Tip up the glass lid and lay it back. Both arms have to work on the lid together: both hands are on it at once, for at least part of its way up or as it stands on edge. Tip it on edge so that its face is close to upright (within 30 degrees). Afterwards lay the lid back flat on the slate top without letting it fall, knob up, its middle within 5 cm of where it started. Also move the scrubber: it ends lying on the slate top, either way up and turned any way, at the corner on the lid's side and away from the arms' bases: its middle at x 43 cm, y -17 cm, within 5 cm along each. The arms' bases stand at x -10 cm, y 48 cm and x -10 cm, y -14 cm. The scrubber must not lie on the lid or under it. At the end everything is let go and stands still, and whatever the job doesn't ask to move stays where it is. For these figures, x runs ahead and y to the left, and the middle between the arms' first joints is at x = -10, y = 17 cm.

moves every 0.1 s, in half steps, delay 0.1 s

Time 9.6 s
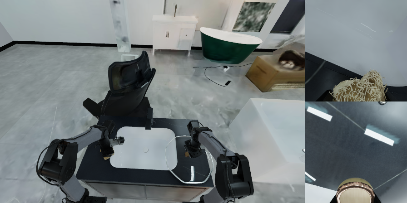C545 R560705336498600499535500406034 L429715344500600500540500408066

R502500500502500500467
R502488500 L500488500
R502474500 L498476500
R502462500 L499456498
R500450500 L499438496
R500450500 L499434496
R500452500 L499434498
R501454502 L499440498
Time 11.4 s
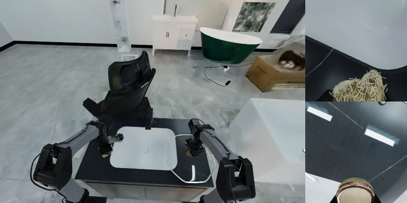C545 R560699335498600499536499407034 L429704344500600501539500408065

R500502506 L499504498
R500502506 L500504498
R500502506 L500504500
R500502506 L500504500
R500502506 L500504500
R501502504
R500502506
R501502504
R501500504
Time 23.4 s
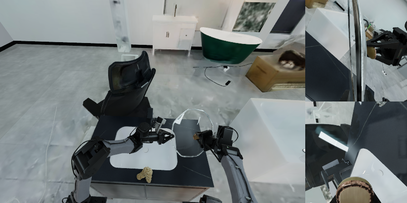C545 R568673351469563572520578440034 L531671350599512513517437424020

R504486458533498515490 L514488454531500516500
R500480459541496519490 L510482453537500518500
R497474464545492519490 L505476456543498517500
R494478466547490520490 L502482457543498517500
R492484467545488519490 L502488459544498515500
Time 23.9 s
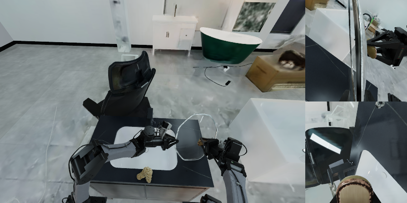C545 R573674343470550581514586452034 L536670342598518513521450416020

R487484478535488517490 L497492470534500513500
R482490483532488514490 L492500475528500511500
R481494485528488513490 L489504477524500510500
R480500481525488515490 L490510475522502510500
R479498484519486513490 L487510478516502508500
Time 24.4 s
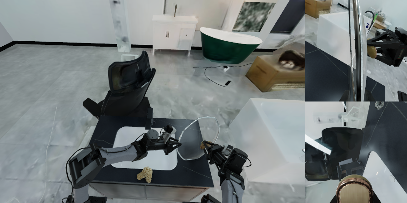C545 R575675339469535588510594466034 L539670337596520517524465409020

R476500490516486512490 L485512484513502507500
R473502491512486511490 L483514487511502507500
R473506491510488511490 L483518487509502506500
R473512491508488510490 L483522487507502506500
R473514491508488510490 L483524487505502503500
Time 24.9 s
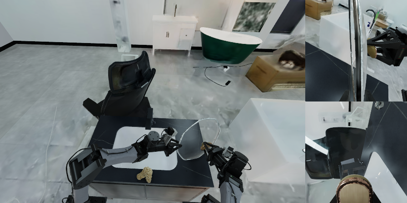C545 R576676338468531590509595470034 L539671336596521518525469408020

R473510491508488510490 L484522488505502503500
R476510490505488512490 L484520490503502503500
R476510490503488511490 L484520492
R476510490503488513490 L484520490
R476510490503488513490 L484518490
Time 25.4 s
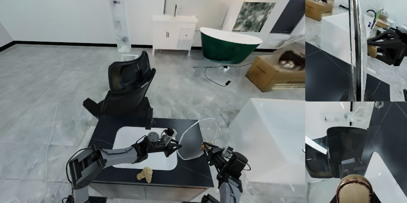C545 R576677339468529590510596472034 L539671336596521519525470408020

R476510490503488513490 L484518490
R478510490501490513490 L485518492500502506500
R480510491499492512490 L489516493499502506500
R484510492497494512490 L491514494496502507500
R487510493495496511490 L495514497495502505500
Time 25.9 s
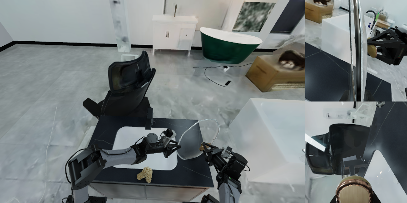C545 R574677338465526590510597477034 L538672335596519520525473407020

R491508494493498511490 L497514497495502505500
R491508496494500509490 L497514497495502505500
R493508496494500509490 L497514497495502505500
R493508496494500509490 L499512498495502505500
R493508496494500507490 L499510498
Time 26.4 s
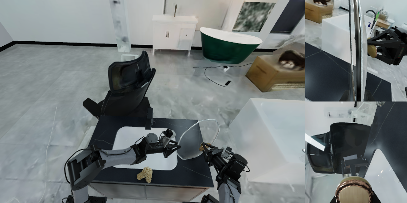C545 R574677338464525590509597477034 L538672335596520520525474407020

R495508497494500507490 L499510498
R495508497494500507490 L499512498
R495508497495500505490 L500512498
R497508497495500505490 L500512498
R496508499495500505490 L500512498
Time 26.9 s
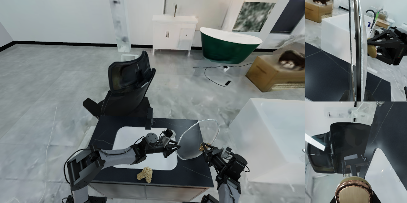C545 R573677338463525590508597477034 L537671335596520519524473407020

R496508499495500505490 L500512498
R496508499495500503490 L500512498
R498508500495500503490 L500512498
R498508500 L502512499
R498508500 L502512499
R498508500 L502510499
R498508500 L502512499
R499506498 L502512499
R500506498 L503510497
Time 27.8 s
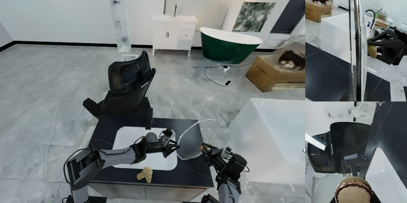C545 R573677338463525590508597476034 L537671335596520519524473407020

R500506498 L503510497497500503540
R500506498 L503512497497500503540
R504506499 L506494501503498497533
R519506505501506486490 L514456512513496483510
R525504506505510481490 L515440516516496479505
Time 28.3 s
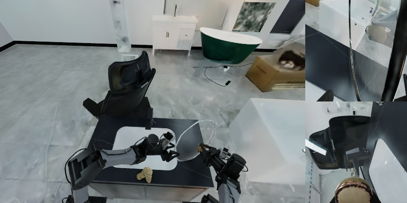C545 R570677337457524587499596473034 L535681332593533515525468409066

R525504506504510483490 L514440518516496479500
R523504506504508483490 L514442518516496479500
R521504507504508483490 L513444516516496479500
R520490509502508482490 L491442510513496483523
R519476513501508482490 L470444505510496486523
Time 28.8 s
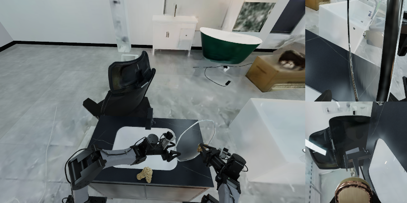C545 R570677337457524587500596473034 L536678333595528516524469408074

R512466526491506479490 L441446497507498489512
R503460538483504477490 L420442490506498491500
R490460549477500476490 L408438495508496492500
R482458555475498475490 L404444496507496496500
R482462555473498475490 L402462496506494501500
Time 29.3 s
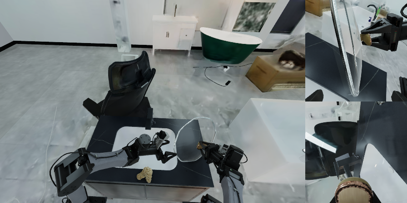C545 R570678341463545581507589455034 L526671332595524519526471408091

R484464556476498473490 L402482496502492507500
R485468550478498474490 L400498497501488513500
R487468544480498474490 L399508501500486516500
R487470534481500477490 L396512505501482519500
R487472528481500479490 L395514509501480521500
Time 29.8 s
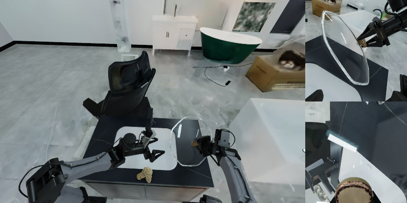C545 R565683345469575559521566428034 L509665332593525527533473410091

R487480519481500479490 L394520510500478523500
R487488511478502480490 L394526512500474525500
R487498503476504482490 L394532512500472525500
R488506499473506483490 L391534514499472527500
R491514494471506482490 L389534515499472527500
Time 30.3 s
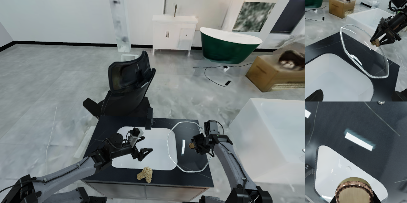C545 R563688343480591536534541415034 L492663334586531540547478415091

R492522490469508482490 L389534513499472527500
R495528480466508481490 L390538510498472526500
R496532474464510479490 L393538508498472526500
R498532468466510479490 L391540508497472528500
R501530465466510479490 L391538508497472528500
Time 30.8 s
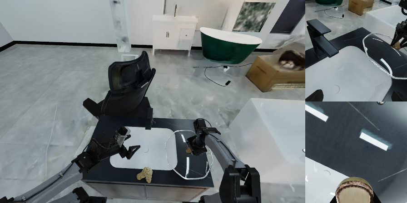C545 R560698338490599511539514409034 L474663337574538555564485424091

R504512476479510484490 L391538506495474528500
R506498483486510488490 L398540505496476526500
R507484489496510493490 L422538499495482521500
R504482491496510493490 L435534496495486519500
R504484491496508493490 L442532494496488517500
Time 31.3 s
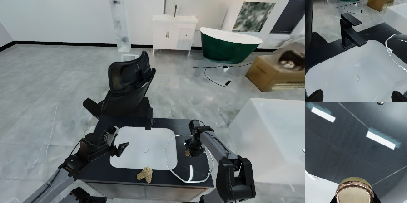C545 R560702336495600501539503408034 L458664341560544567576493436091

R504484491496508493490 L441530496496486516500
R505488489495506495490 L446526495497488514500
R503492488497504497490 L456524493497492512500
R503496488 L463526493495492511500
R502496492 L467524492495494511500
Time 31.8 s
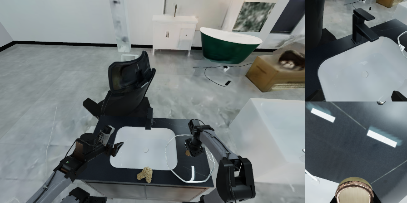C545 R560701336497600500535501406034 L451665342553547571581497441091

L467522492498494510500
L465518493498494510500
L467516492498494508500
L471518491498494508500
L478516490498496508500
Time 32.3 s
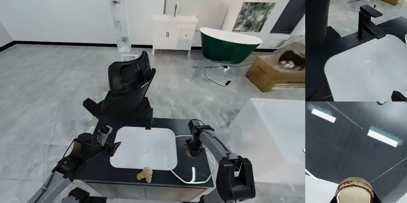C545 R560701335498600499535500406034 L447666342549549572583499444091

L482516489497498505500
L484518490497498505500
L486518490497498505500
L486516490497498505500
L486516490
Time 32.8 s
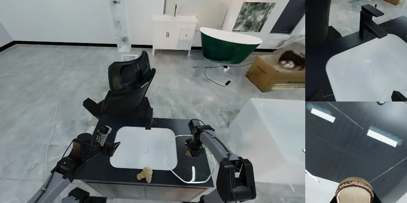C545 R560700335498600500535501406034 L446666342548549573583500445091

L487516493
L493514494
L497510497
L498504500
hold
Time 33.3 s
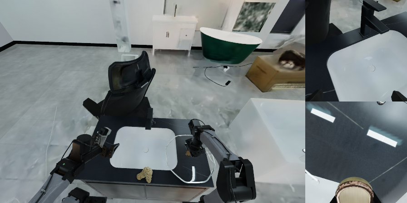C545 R560700335498600500535501406034 L444668341547551572584501445091

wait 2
R498514500
R500524500
R500534500500500498490
R500538502
R499536506
R500532508
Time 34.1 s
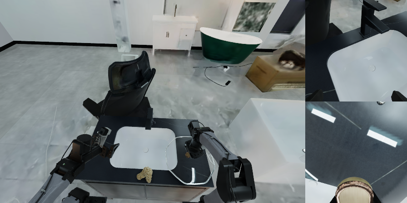C545 R560703334498600499535500406034 L444668341547551572584501445091

R500526508
R500520508
R501518504
R501516504
R501516502497500497540
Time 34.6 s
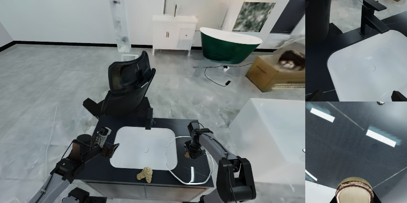C545 R560705335497600501535502406034 L444668341547551572584501445091

R501516502497500497540
R502516500497500497534
R502516500
R501516496
R501516494494502499500
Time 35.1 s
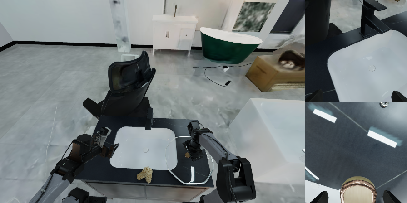C545 R560705336498600503536503407073 L444668341547551572584501445091

R500512494
R501486494496502499520
R500462494496502499520
R498432493498500500510
R496408493
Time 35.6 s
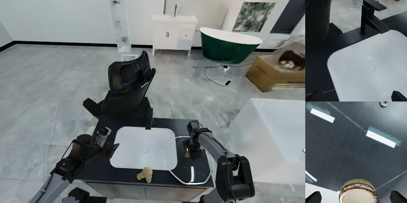C545 R560705336499600501536501407091 L444668341547551572584501445091

R474410479500494498500
R454420462501488496500
R435442448502482492500
R430458449504482491500
R431474454506484491500
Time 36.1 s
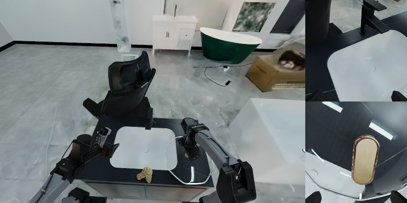C545 R551694333501600503546502411091 L444668341547551572584501445091

R435484457509486490500
R437492455509486490500
R438500453509486490500
R438502458511486490500
R437502465512486493500
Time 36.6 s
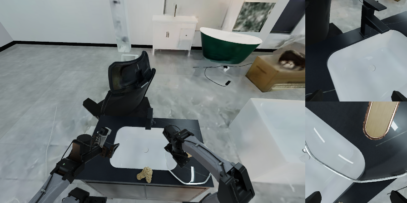C545 R534693325507600507562501421091 L444668341547551572584501445091

R434504469512486493500
R433508471513486491500
R431512472511486490500
R427510478511486490500
R424504483514486493500
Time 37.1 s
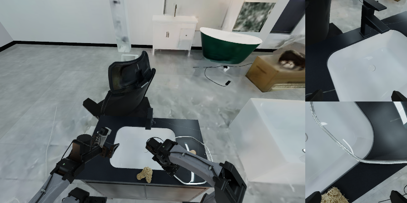C545 R519696316512598513574500433091 L444668341547551572584501445091

R419498486516486496500
R420498484516484496500
R425498485514486495500
R448496493511492497500
R458496496509494498500
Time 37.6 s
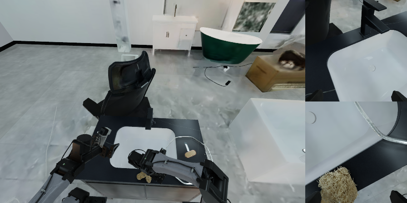C545 R503699310514597521584500445091 L444668341547551572584501445091

R464494497509494498500
R462494497507494498500
R466494496507494498500
R476494498507496498500
R482492499505498497500
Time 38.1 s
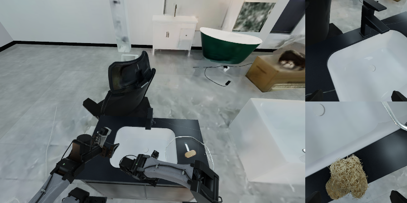C545 R495700308514596525587500451091 L444668341547551572584501445091

R484492500505498497500
R484492500
R486492497503498495500
R486492497503498495500
R494492499503498495500
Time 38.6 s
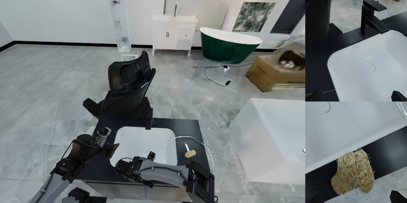C545 R491701307513595527589501454091 L444668341547551572584501445091

R504492501
R508490502
R510492502
R510492502
R508492502
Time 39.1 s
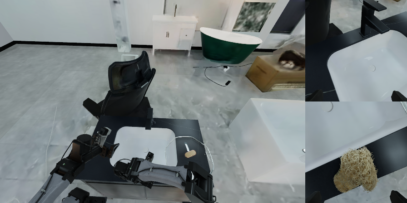C545 R490701307513595528589501455091 L444668341547551572584501445091

R506494501
R504498501
R504500499
hold
hold
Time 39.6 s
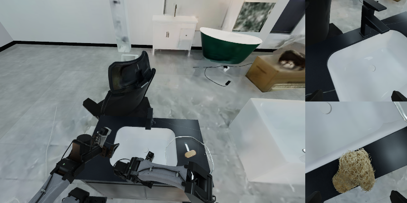C545 R490700307515595529589500454091 L444668341547551572584501445091

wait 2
R501514504
R501526511
R504540516
R504552517
R507558520
R504556524
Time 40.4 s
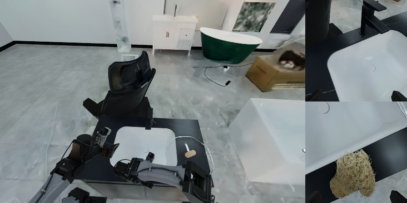C545 R491704307516595528588499453091 L444668341547551572584501445091

R502556525
R502554525
R502552523
R503548521
R500534516
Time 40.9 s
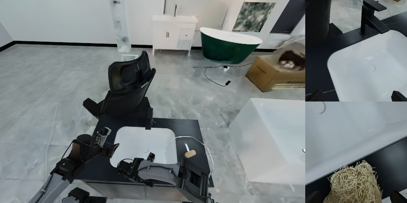C545 R492712310516595528588499453091 L444668341547551572584501445091

R499524512
R499516510
R504514509
R506514508500498500460
R507512506500498500460
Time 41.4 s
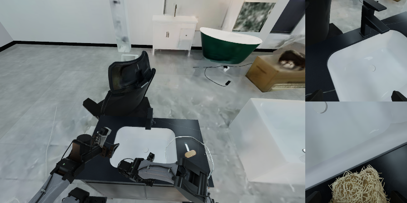C545 R492714312515595528588500453082 L444668341547551572584501445091

R501508502500498500460
R500504502500498500460
R502502500500500500460
R500502500500500500460
R502488500
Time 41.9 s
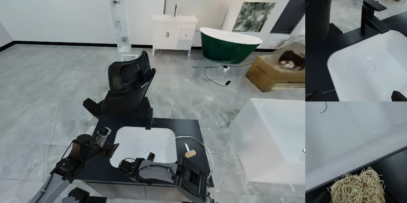C545 R492716312515595529589500455069 L444668341547551572584501445091

R502472500
R502452499
R504430499
R505418497
R502410499
R502422499
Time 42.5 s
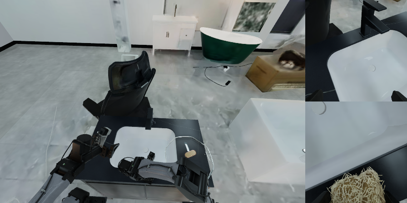C545 R493712312517595528589498454069 L444668341547551572584501445091

R502436499
R503448497
R500454498
R496454499502502507490
R496460501502500507490
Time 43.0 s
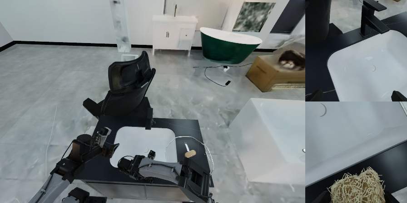C545 R493708312517595528589497455069 L444668341547551572584501445091

R496472499
R500490498
hold
R499504498
R498504500
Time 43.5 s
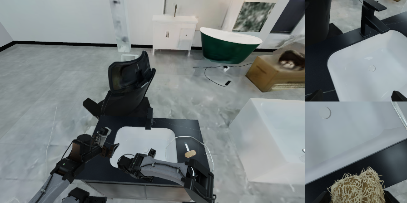C545 R493703312515595529589500455069 L444668341547551572584501445091

R498504500
R498504500
R498504500
R498504500
R498504500
R498504500
R498504500
R513498514
R528490530
R546482547
R560474556
R564470557
R562470555500492500490
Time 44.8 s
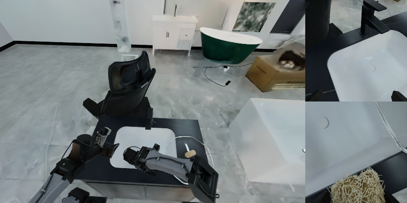C545 R500700320516595528588500452069 L444668341547551572584501445091

R562474555500490500490
R563478553500488500490
R564482555500490500490
R561484554500488500490
R558488556500488502490
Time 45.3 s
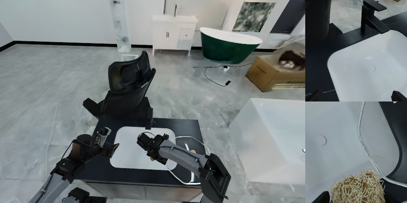C545 R513694332516595528588500452069 L444668341547551572584501445091

R558490556500488502490
R556492555499488504490
R554492555499488504490
R552494556500488506490
R549492560500488508490
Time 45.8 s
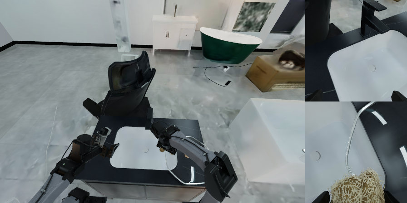C545 R527692344518595527588497453069 L444668341547551572584501445091

R548490564502488509490
R545490567504488509490
R541488574506486510490
R539492576506486510490
R540500578504486507490
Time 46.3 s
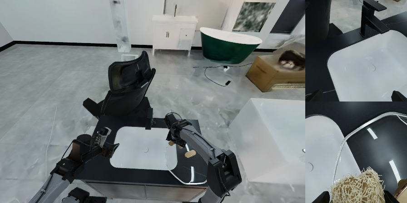C545 R542690353517595526589496454069 L444668341547551572584501445091

R542508579502488507490
R544512579502488507490
R544510581504488507490
R545508582504488507490
R545506584506488508490
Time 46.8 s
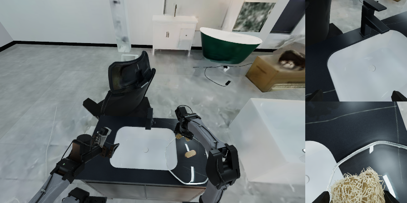C545 R554690365517595526590496456069 L444668341547551572584501445091

R545508584504488507490
R547510582504488507490
R547514582504488507490
R549520576502488507490
R547526574502488507490
